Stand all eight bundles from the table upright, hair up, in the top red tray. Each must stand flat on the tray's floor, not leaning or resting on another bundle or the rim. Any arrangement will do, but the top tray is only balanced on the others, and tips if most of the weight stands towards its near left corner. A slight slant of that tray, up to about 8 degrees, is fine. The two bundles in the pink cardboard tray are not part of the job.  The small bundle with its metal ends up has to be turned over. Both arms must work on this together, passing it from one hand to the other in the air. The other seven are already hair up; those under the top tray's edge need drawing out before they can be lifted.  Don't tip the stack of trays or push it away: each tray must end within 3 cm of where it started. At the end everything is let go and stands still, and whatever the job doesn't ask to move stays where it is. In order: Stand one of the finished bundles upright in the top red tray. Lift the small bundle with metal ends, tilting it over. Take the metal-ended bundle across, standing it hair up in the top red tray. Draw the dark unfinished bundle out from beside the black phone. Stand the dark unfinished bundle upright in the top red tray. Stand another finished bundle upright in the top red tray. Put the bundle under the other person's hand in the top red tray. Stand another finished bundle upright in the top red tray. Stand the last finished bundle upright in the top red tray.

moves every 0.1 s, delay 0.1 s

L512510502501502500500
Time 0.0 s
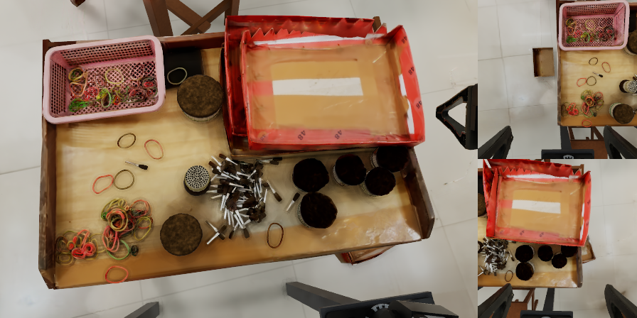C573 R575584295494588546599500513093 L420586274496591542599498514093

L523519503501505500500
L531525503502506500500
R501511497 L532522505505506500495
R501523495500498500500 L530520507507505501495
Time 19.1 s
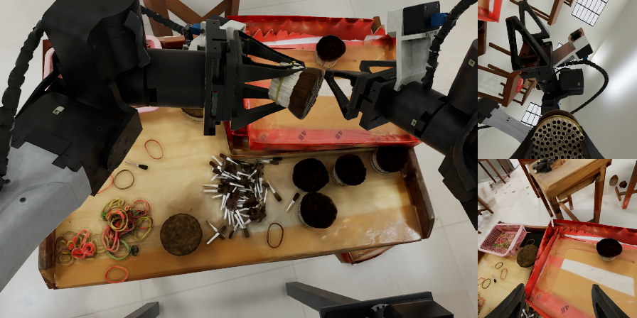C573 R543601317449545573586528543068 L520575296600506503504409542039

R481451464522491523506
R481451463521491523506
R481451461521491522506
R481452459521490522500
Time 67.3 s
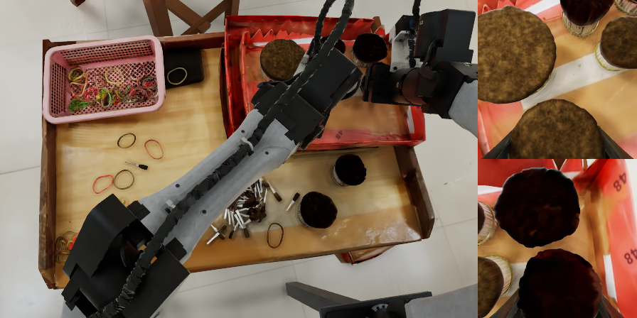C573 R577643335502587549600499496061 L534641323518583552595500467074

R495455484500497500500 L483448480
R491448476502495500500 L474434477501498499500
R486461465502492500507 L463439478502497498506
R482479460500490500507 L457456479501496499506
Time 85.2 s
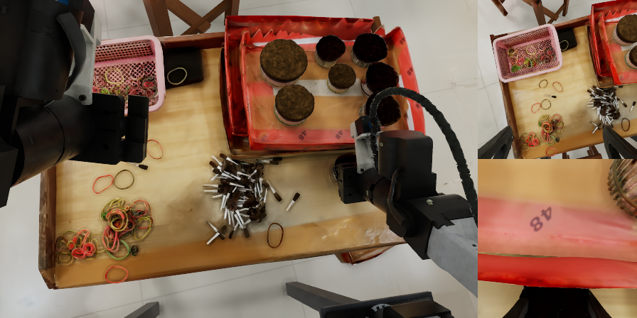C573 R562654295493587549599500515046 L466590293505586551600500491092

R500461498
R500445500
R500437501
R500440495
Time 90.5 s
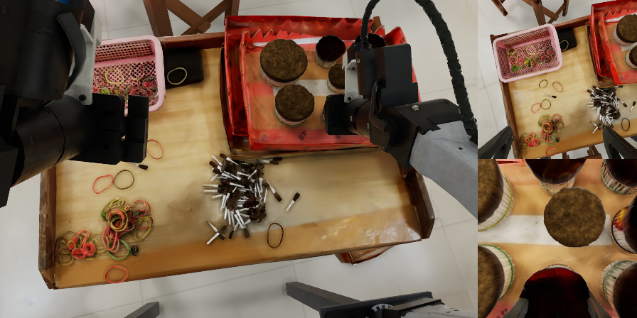C573 R555641320499587549600499504046 L466590293505586551600500491092

R500500499500500500515
R500500499500500500515
R500500499500500500514
hold
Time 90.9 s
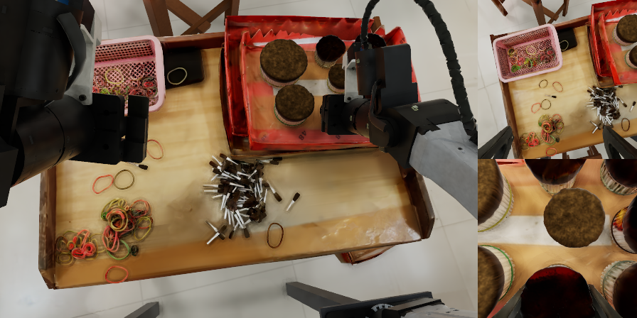C573 R555641320499587549600499504059 L466590293505586551600500491092

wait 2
R500479496
R500458494
R505438488500499501505
R510424484502498501505
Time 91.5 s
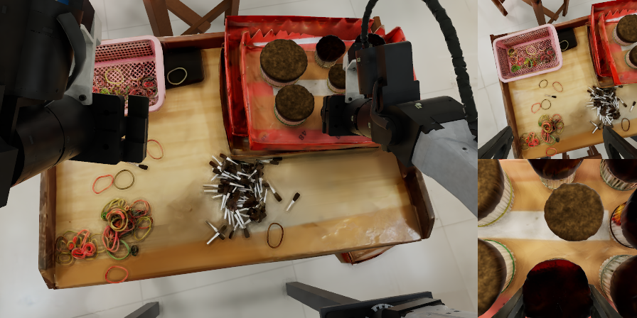C573 R555638319499588548600499504060 L466590293505586551600500491092

R518427473500497501510
R525437463496496500508
R528443458494495499511
R527444456493493500508
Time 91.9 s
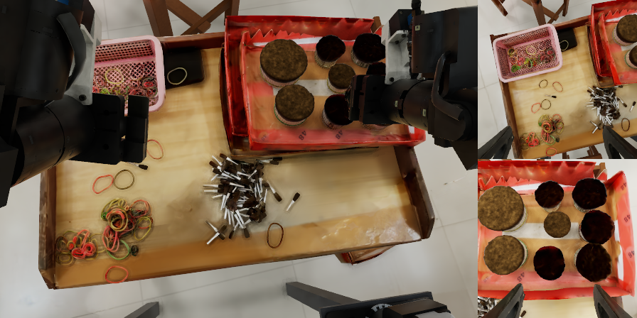C573 R561614315499585552600499504072 L466590293505586551600500491092

R524443455494492500512
R523442454494491501508
R522444453494491501511
R521444452494491501508
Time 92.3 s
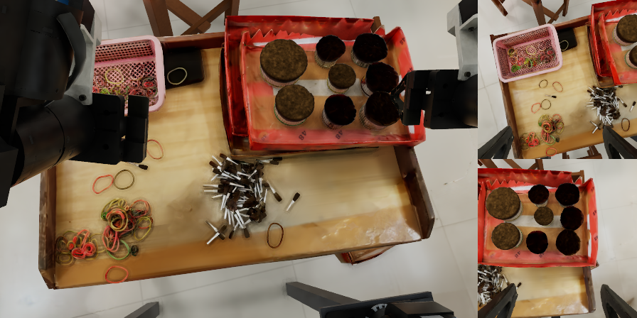C573 R571595306499586551600498506087 L466590293505586551600500491092

R511464461494492501500
R501484471494492502500
R494502480493493502500
R494502487495495503500
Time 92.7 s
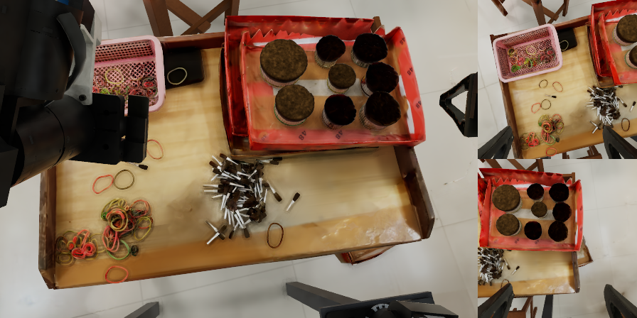C573 R576583298498587549600497509092 L466590293505586551600500491092

R495500492498496502500
R495498494499497502500
R497497496
R498497498
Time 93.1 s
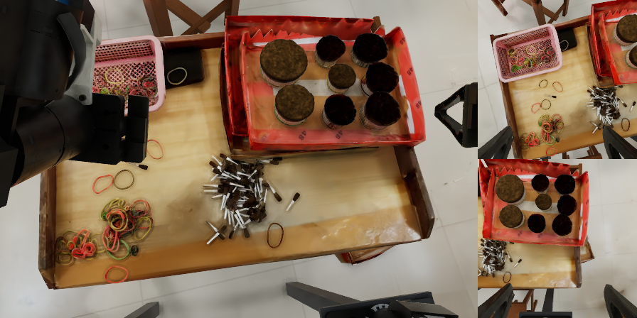C573 R575584296495589546599499513092 L466590293505586551600500491092

R499496499
R500496500
R501497500
R501498500
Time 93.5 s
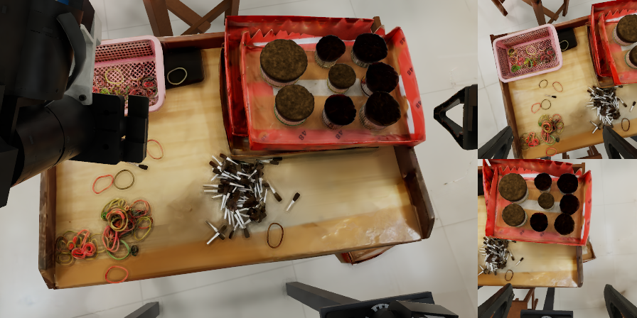C573 R575584295494589546599500514092 L466590293505586551600500491092

hold
hold
hold
hold
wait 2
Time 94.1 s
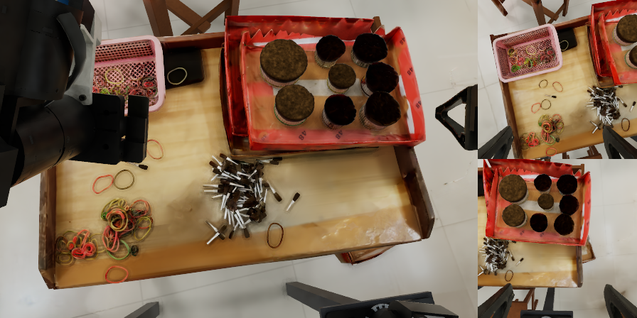C573 R575584295494588546599500514092 L466590293505586551600500491092

hold
hold
hold
hold
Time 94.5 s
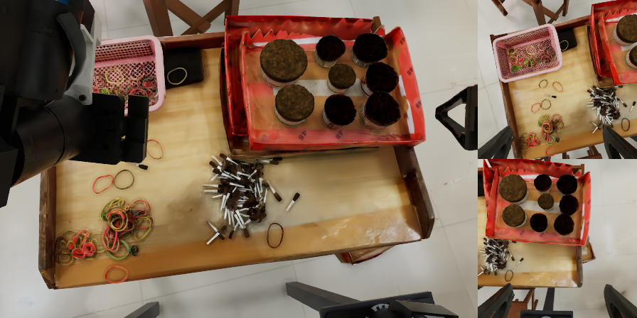C573 R575584295494588546599500514092 L466590293505586551600500491092

hold
hold
hold
hold
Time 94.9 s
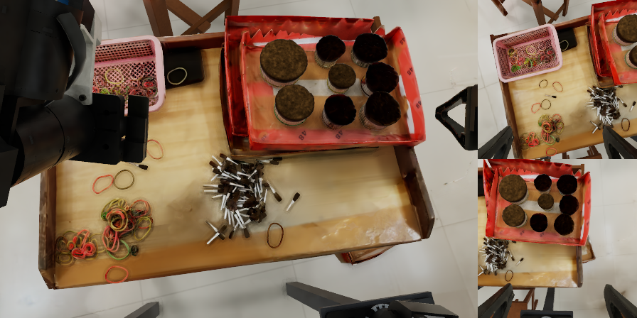C573 R575584295494588546599500514092 L466590293505586551600500491092

hold
hold
hold
hold
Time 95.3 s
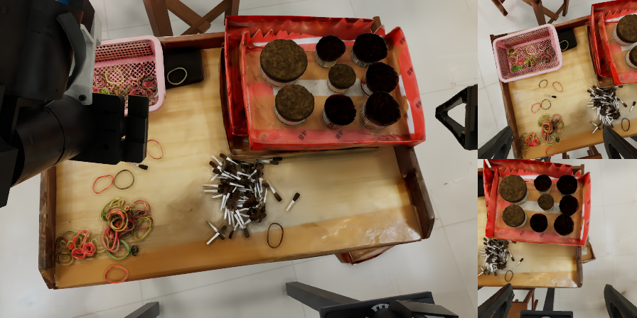C573 R575584295494588546599500514092 L466590293505586551600500491092

done
